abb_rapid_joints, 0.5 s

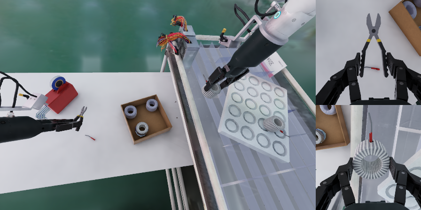R joints 146 -56 -128 53 125 82 -91, 433 -313 310, 3 9 -100, 16 -98 -9, 62. L joints -68 20 81 -74 43 32 -37, 382 237 115, 37 -53 -77, -36 -84 41, 46. Camera 147 -4 717, 46 -18 -87, -9 -98 15
T_ROB_R: MoveAbsJ [145.8,-55.7,-128.5,52.8,124.8,81.8,-90.6], vmax, fine, tool0;
T_ROB_R: g_MoveTo 61.7;
T_ROB_L: MoveAbsJ [-68.4,20.3,81.2,-74.3,43.1,31.8,-37.1], vmax, fine, tool0;
T_ROB_L: g_MoveTo 46.3;

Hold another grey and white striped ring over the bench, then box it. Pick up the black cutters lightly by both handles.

T_ROB_R: MoveAbsJ [142.8,-58.4,-124.5,58.9,125.4,76.1,-96.0], vmax, fine, tool0;
T_ROB_R: g_MoveTo 44.5;
T_ROB_L: MoveAbsJ [-51.3,17.4,69.2,-66.8,23.9,46.0,-16.0], vmax, fine, tool0;
T_ROB_L: g_MoveTo 42.8;
